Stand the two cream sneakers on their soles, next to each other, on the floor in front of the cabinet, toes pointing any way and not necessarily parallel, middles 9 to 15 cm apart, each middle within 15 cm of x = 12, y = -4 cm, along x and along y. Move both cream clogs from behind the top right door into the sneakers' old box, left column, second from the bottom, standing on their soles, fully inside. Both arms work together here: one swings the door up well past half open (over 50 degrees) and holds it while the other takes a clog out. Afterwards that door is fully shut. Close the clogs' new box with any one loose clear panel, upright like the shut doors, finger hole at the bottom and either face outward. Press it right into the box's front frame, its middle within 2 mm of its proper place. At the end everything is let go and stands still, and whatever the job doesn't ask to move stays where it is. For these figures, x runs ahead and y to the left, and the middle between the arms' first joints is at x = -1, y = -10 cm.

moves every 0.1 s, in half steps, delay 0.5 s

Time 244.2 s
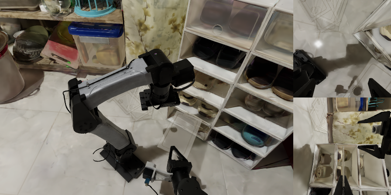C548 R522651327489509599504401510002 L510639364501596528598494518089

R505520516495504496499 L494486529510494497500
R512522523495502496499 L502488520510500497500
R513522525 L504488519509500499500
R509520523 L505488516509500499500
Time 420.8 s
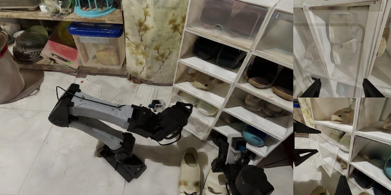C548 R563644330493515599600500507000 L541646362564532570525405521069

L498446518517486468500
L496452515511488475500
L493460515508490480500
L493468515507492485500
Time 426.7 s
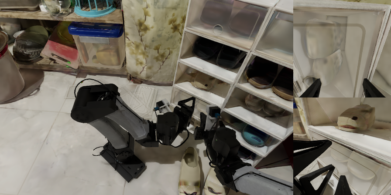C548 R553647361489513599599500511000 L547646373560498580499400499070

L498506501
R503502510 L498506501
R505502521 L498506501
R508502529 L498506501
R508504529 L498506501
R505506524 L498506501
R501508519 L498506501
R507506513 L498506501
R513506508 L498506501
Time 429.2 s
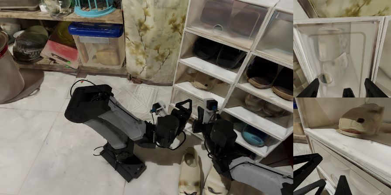C548 R552648369486512598599500515000 L542649372555503583508400499076

R520504508499508498500 L515466484500512483500
R519502506499508498500 L515468487500510483500
R519502506499508498500 L513472488498508484500
R519502506498508501500 L511478492499508488500
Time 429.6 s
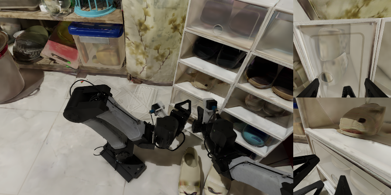C548 R552648369485512598599500515000 L541649371554503584508400498076

R519502506498508501500 L509484496500504493500
R519502506500508500500 L508488497499502496500
R519502506499508498500 L504492499
R519502506499508498500 L503496500
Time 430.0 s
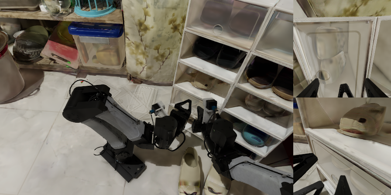C548 R552648369485512598599500515000 L542647370556501583505400498076

R519502506500508500500
R519502506498508501500
R519502506498508501500
R519502506499508498500 L500504500
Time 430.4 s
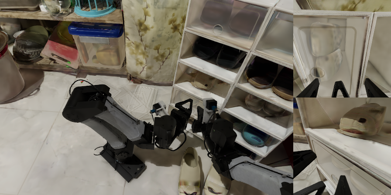C548 R552648369485512598599500515000 L543645369558499582501400498076

R519502506499508498500 L500504500
R519502506500508500500 L500504500
R519502506498508501500 L500504500
R519502506498508501500
R519502506500508500500
R521500488500510500500 L489504495
R519498469500512500500 L480504490498494501500
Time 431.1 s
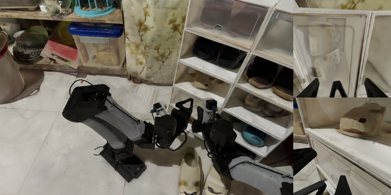C548 R551648369485512598599500515000 L543644369558499582501400498076

R519498447500514500508 L475502483500494500500
R516498429500514500508 L471506484501492502500
R503484439504508502508 L474510494500492503500
R482472444508502504533 L476512498501492504500
R461472447508494504532 L480512500501494504500
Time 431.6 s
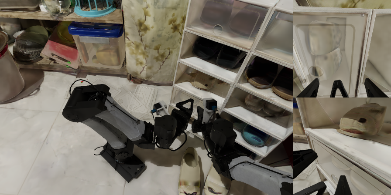C548 R552648369485512598599500515000 L544644368559499581501400498076

R457478444506490505517 L483514497501496504500
R466478450504492505500 L484514499
R467476455505490506500 L484514499
R464478457505490506500 L486514501
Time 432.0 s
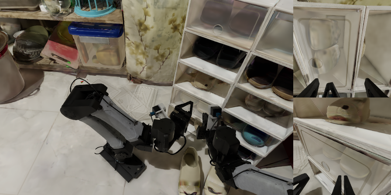C548 R558651363495515599600498505013 L542643365559499581499400499076

R464484457504490505500 L486514501501498504500
R465486459504490505500 L486514501
R465484459504490505500 L486514501
R469480461505490506500 L488516501
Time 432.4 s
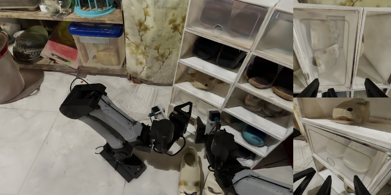C548 R555650358495515599600497505038 L541643363559499581499400499076

R471480467505490506500 L488516504
R474480472505490506500 L489516505
R474482474505490506500 L489516505
R474484474504490505500 L489516505
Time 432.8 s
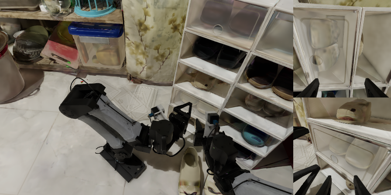C548 R553651355495515599600497506038 L541642362559499580499400499076

R474484474504490505500 L491512504
R478484479504490505500 L494506502
R486488488504492505500
R494496495
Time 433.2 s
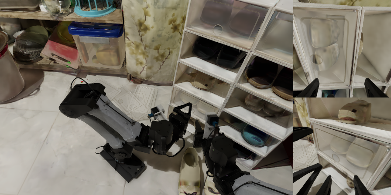C548 R553650354495515599600497506038 L541643362559499580499400499076

R494502499
R497504500
hold
hold
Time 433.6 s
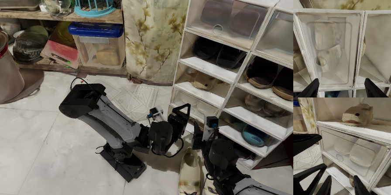C548 R550648351492513599600499508038 L540644363558500581501400499076

hold
hold
hold
hold
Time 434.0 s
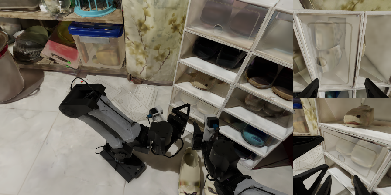C548 R550648351490512599599500510038 L539644363558500581501400499076

hold
hold
hold
hold
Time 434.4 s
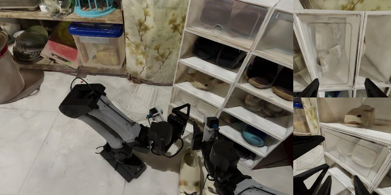C548 R549648351490512599599500511038 L539644363558500581501400499076

hold
hold
hold
hold
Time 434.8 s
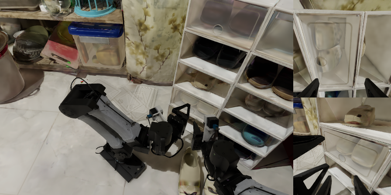C548 R549648351490512599599500511038 L539645363558500581501400499076

done
